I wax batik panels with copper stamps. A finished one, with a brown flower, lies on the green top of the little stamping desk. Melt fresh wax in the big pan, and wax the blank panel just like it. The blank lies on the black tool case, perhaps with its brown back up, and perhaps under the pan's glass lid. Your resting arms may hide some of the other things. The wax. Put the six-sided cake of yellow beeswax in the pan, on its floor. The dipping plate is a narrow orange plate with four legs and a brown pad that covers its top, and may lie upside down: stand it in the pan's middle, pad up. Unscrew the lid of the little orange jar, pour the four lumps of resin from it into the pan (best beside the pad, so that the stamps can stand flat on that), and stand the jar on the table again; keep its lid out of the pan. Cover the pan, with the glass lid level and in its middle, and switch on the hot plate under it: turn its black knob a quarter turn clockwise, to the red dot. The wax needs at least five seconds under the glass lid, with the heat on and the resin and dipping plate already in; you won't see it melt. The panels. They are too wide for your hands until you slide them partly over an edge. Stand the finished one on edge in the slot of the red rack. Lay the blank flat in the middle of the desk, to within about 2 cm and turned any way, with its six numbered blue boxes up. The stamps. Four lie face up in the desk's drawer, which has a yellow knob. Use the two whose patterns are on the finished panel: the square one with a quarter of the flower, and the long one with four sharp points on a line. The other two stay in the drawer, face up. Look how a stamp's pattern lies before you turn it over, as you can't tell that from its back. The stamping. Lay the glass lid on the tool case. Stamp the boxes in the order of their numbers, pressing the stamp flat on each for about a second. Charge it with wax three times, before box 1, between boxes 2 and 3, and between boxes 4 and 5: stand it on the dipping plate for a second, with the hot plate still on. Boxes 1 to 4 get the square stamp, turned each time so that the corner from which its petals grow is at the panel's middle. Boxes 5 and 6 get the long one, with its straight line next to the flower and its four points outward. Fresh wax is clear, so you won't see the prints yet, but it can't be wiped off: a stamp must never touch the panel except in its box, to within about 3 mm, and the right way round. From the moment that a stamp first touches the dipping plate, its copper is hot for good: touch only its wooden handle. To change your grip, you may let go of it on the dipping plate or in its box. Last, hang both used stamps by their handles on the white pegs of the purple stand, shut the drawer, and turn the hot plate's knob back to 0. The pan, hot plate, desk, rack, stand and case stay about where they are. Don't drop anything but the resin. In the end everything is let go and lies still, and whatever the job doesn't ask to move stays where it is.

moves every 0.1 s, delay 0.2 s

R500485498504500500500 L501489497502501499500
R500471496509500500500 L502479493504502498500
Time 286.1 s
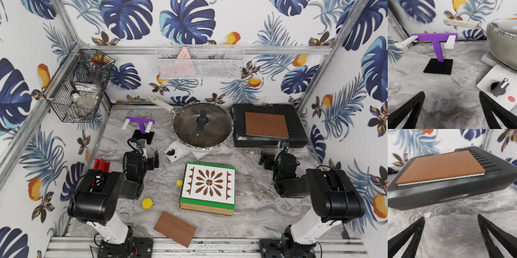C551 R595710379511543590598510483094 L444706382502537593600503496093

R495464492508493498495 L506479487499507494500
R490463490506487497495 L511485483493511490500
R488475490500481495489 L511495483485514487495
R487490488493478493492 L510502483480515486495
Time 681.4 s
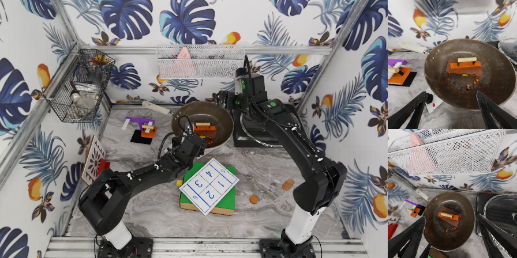C551 R534640404467549581594521525092 L497682384507543590600500492088

R519467481515485501500 L522500523508494497500
R522475478516482499500 L520501528508494497500
R525481475515481497500 L522503532508495498500
R529487476514484496500 L516509530506496499500
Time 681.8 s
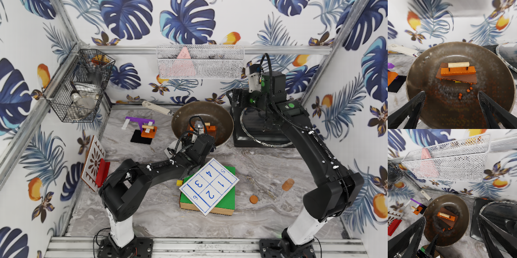C551 R543633401459542581591521536092 L507685390505538592600500495090

R523495473513484494500 L510510528504498500500
R520506470510484493500 L507509528
R514503477509487494500 L504505523
R511507477508488494500 L500504519501499501500
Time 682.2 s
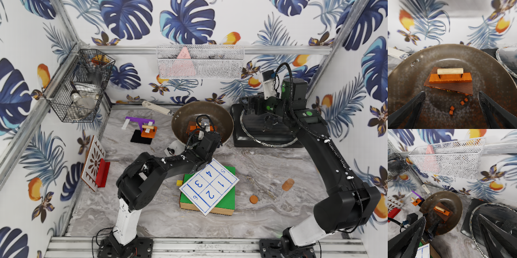C551 R554635395452540578587514547092 L513689397504535594600498496090

R510512474506488494500 L498502515501498501500
R513520470504488492500 L497502514
R511513475505490494500 L497505512
R508514474503491494500 L497506509
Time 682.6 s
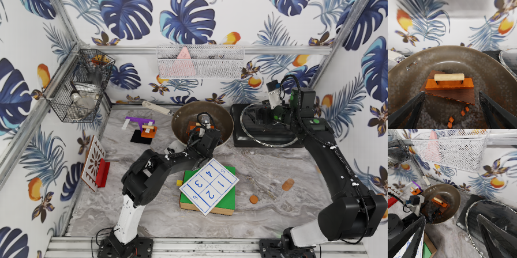C551 R560643390448543574583508555092 L514690402503534594600498497090

R506515474502491494500 L499504507
R506516474501492495500 L500501506
R506514476501493495500 L500500506
R504511478501494496500 L500501505
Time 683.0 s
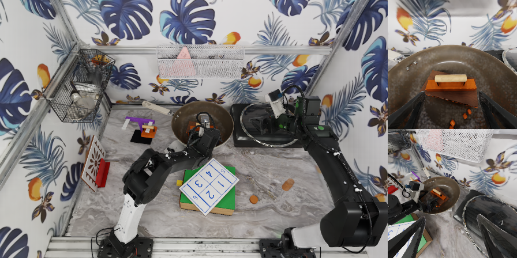C551 R564649384446546571580503559092 L513691403502534594600499498090

R503508481501494497500 L499501503
R502506483501495498500
R502505484501496499500
R502505485
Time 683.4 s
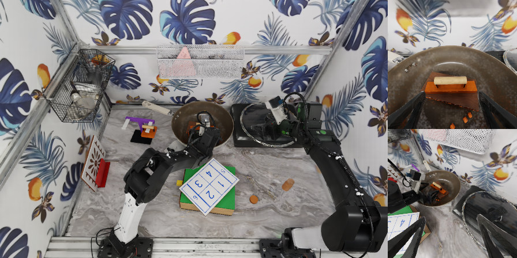C551 R566653381446550568578500562092 L513691405502534594600499498090

R503504485501498501500
R504503486501499501500
R502501488
R500499490
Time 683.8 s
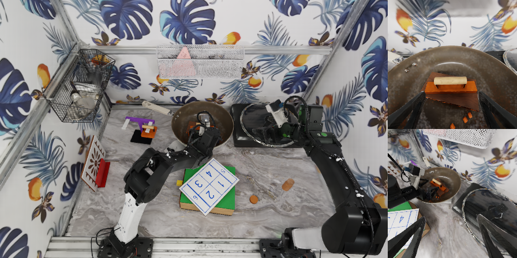C551 R567656379447551567578500562092 L513691405502534594600499498090

R499497491
R499496491
R499496492502498501500
R499496492502498501500
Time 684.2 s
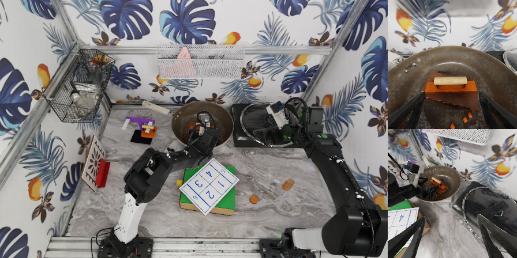C551 R568657378447552567579500562092 L513691405502534594600499498090

R499496493
R499497495
R499499498
hold
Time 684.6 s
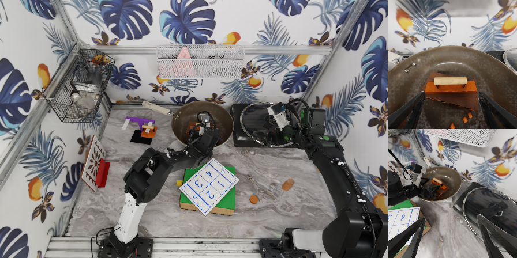C551 R568656376446550567578500563092 L513691405502534594600499498090

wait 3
L500501503
L501502506
L500504511
L499506513
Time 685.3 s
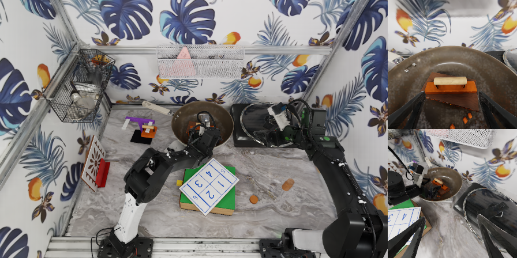C551 R568656376445550567577500563092 L513691405502534594600499498090

L498506514
L500506514
L502505514
L503505514
